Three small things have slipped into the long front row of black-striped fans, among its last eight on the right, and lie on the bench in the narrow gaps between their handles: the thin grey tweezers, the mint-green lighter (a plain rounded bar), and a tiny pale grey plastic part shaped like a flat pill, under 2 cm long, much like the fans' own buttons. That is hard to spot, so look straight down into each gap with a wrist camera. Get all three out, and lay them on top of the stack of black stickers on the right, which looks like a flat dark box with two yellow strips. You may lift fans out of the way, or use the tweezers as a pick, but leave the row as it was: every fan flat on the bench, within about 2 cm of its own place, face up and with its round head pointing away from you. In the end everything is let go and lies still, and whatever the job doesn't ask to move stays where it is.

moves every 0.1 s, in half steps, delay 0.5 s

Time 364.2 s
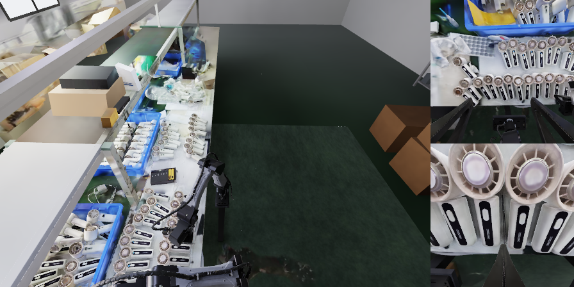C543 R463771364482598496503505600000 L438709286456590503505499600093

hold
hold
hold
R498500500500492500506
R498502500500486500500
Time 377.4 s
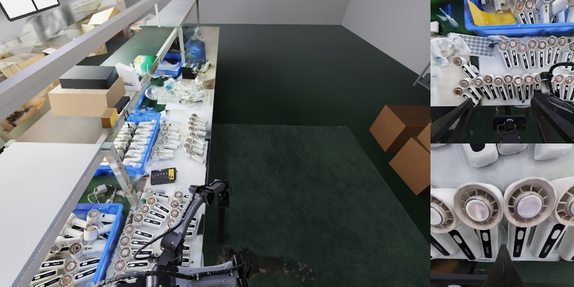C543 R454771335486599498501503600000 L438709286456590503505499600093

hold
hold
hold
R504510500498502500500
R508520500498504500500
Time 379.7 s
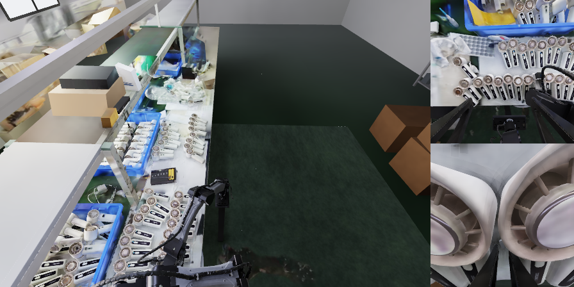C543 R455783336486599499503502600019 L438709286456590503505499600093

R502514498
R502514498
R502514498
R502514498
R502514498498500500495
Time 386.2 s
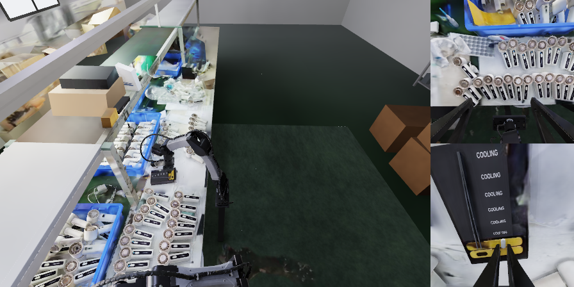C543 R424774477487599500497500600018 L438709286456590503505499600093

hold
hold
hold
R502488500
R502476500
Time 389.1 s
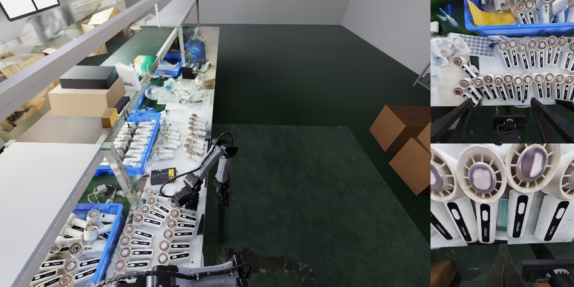C543 R469769405487599499510502599000 L438709286456590503505499600093

R490492502502504510500
R490492504502504508500
R492492502502502508500
R494492502502502506500
R496494500
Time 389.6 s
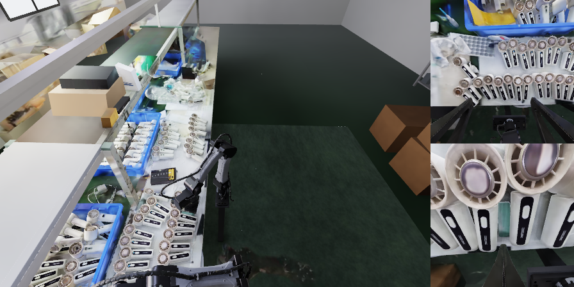C543 R468772404485599499514504599000 L438709286456590503505499600093

R498494500
R498494498
R500496498
hold
hold
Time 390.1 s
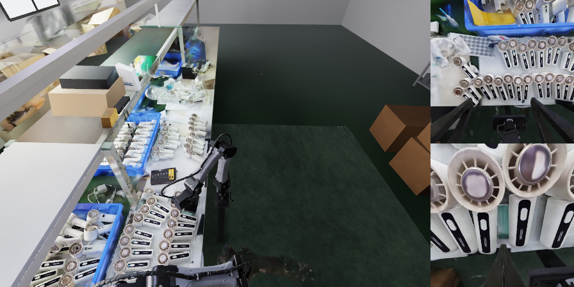C543 R467772405482598501515502599000 L438709286456590503505499600093

hold
R502510498
R506522498
R506536500
R504546502
R500544500
R498542498
R498532498
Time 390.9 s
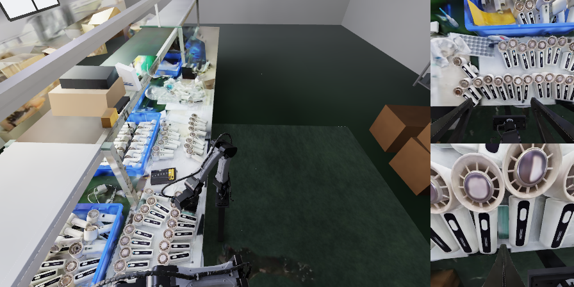C543 R466772404480598500516503599000 L438709286456590503505499600093

R498524498
R500516498500502498532
R502514500502502498532
R504514504502502496519
R504514502
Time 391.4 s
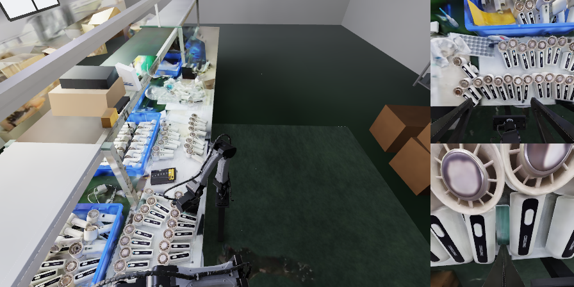C543 R467778405480598500515503599000 L438709286456590503505499600093

R502512502
R502508500
R502510498
R502512498
R502516498
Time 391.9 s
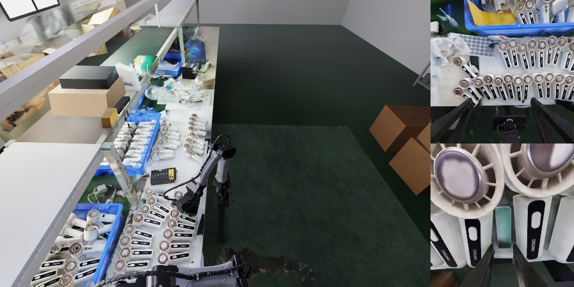C543 R467779404479598500516503599032 L438709286456590503505499600093

R502516498
R500514498
R500512498
R498508496
R498504496
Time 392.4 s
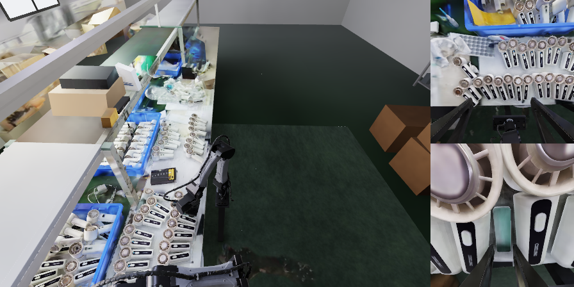C543 R467781405480598501516502599032 L438709286456590503505499600093

R498502496
R498500496
R498500496498500500495
R498500496498500500495
R498500496498500500492
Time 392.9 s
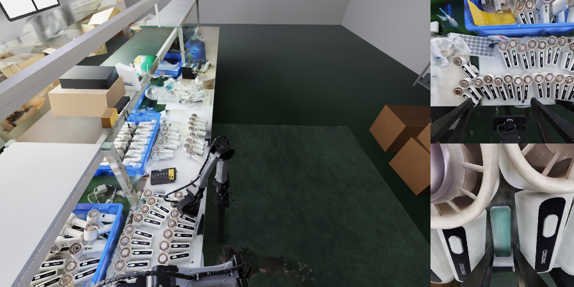C543 R468783405481598501516502599032 L438709286456590503505499600093

R500500498500500500492
R502500500500500500492
R502500502500500500492
R502500502502500500495
R502500502502500500495
R502500502502500500506
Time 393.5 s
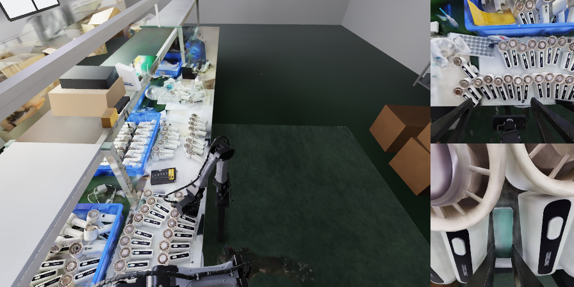C543 R467784404480598500516503599025 L438709286456590503505499600093

hold
hold
hold
R500490502
R500480502
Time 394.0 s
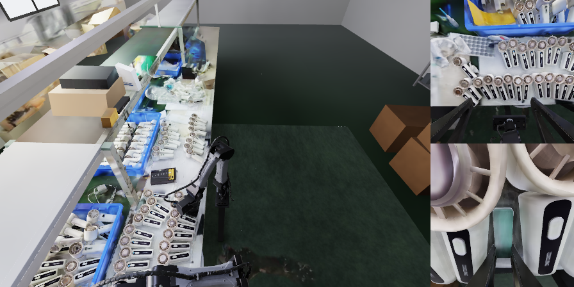C543 R467784404480598500516503599024 L438709286456590503505499600093

R498462500
R498444500
R494414496
R494394496
R482384518
R474382544500496500500
R447416589502492498500
R431450623504484496500
R421480639506476496500
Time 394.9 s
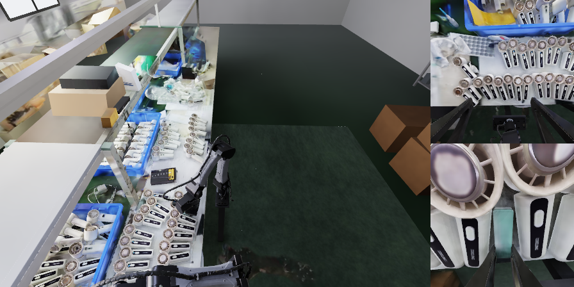C543 R467777404481598500517503599024 L438709286456590503505499600093

R415488633504468498500
R403486623500462500500
R393486619498462502500
R387486619498460506500
R385484619498462510500
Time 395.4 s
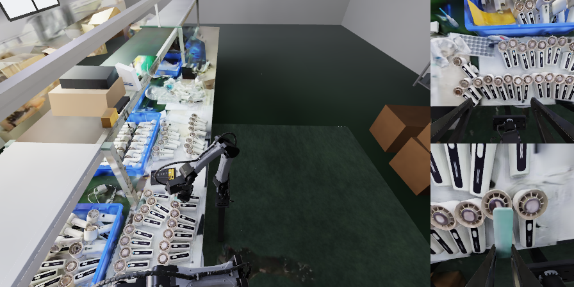C543 R456761418480598501522503597024 L438709286456590503505499600093

R385484621498462510500
R385484623498464510500
R393498615498466508500
R409512605498470506500
R439536571498474504500
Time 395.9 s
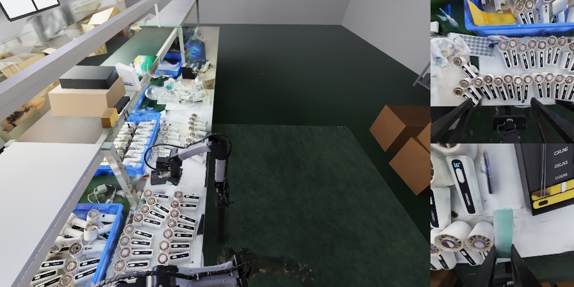C543 R439762448486599501515501599024 L438709286456590503505499600093

R456554544498480504500
R474552518498484504500
R476544508498488508500
R484532506496492508500
R486524504496494506500
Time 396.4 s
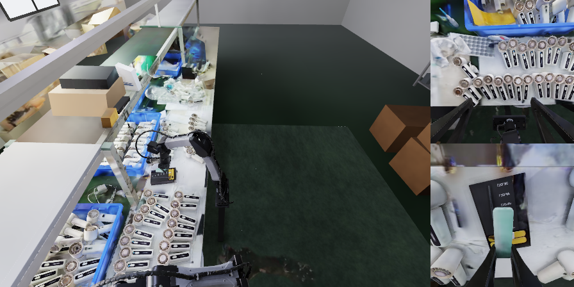C543 R418764473483599500503501600024 L438709286456590503505499600093

R486514504496496506500
R490508502496496506500
R492504500496496504500
R494504500496496504500
R494502500496496504514
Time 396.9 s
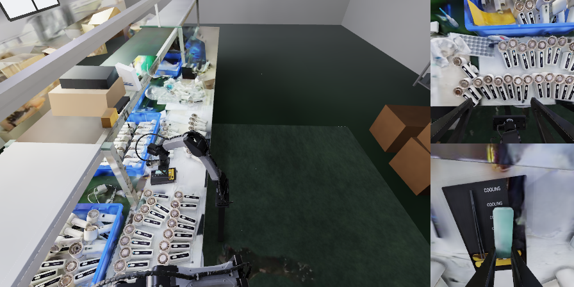C543 R416774477485599499497501600024 L438709286456590503505499600093

R494502500496496504513
R496502500496496502508
hold
hold
hold
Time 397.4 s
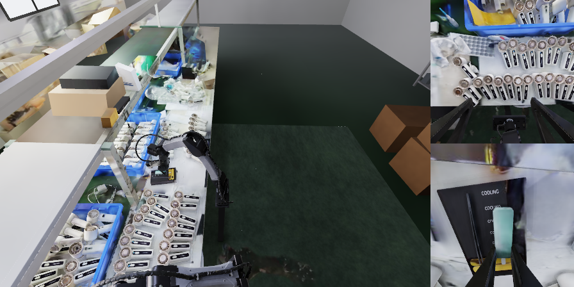C543 R415775477484599499497501600026 L438709286456590503505499600093

hold
hold
hold
hold
R500486502
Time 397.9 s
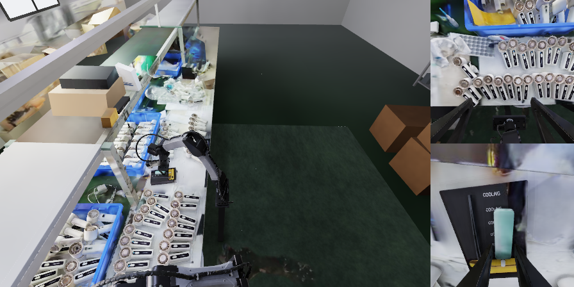C543 R414775477483598496495503600036 L438709286456590503505499600093

R500472502
R502446502
R502422500
R536410496502500504520
R570402491502500508520
R604410487500500510532
R616424485500500510521
R602450483500498508524
R586468483500498506513
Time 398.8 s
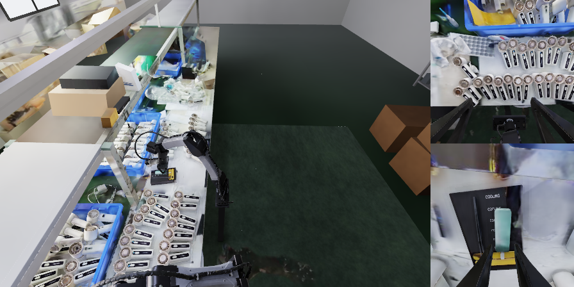C543 R414771478483598496495503600041 L438709286456590503505499600093

R558476485500496506512
R542480490500498506505
R524482492
R516488492
R510488492
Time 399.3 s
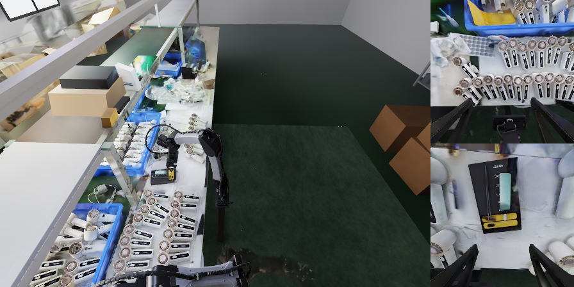C543 R432757476478597497496502600085 L438709286456590503505499600093

R508490494
R508488494
R508488494
R506488496
R504492496
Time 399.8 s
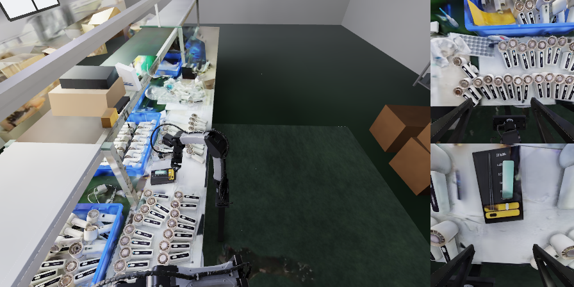C543 R437756475476597496496503600093 L438709286456590503505499600093

R504498498
hold
hold
hold
hold
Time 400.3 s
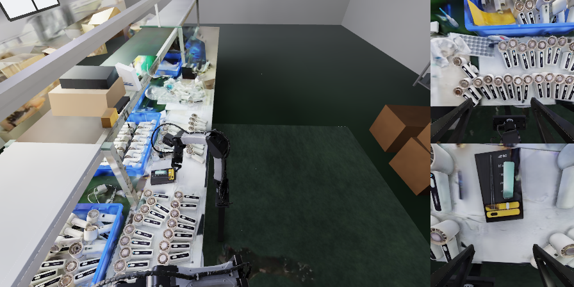C543 R438754475474597497496502600093 L438709286456590503505499600093

hold
hold
hold
hold
hold
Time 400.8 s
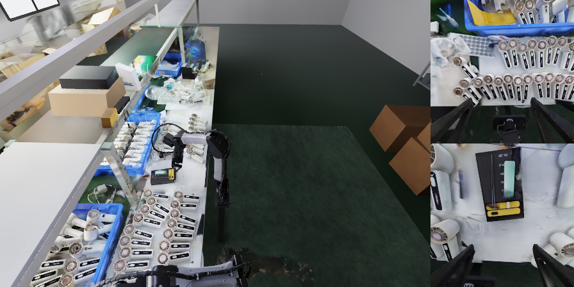C543 R438754475475597497495502600093 L438709286456590503505499600093

hold
hold
hold
hold
hold
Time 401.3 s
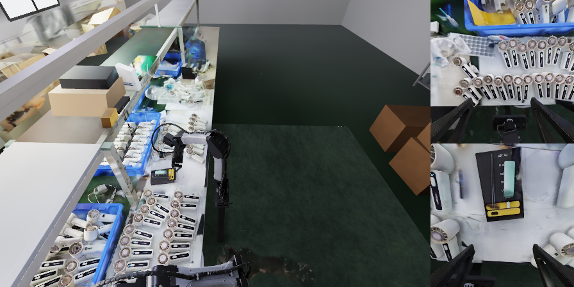C543 R438754475475597497495502600093 L438709286456590503505499600093

hold
hold
hold
hold
hold
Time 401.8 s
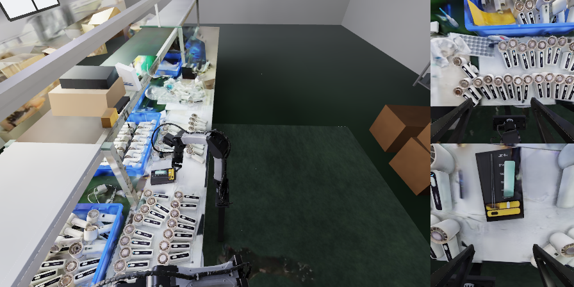C543 R438754475475597497495502600093 L438709286456590503505499600093

done
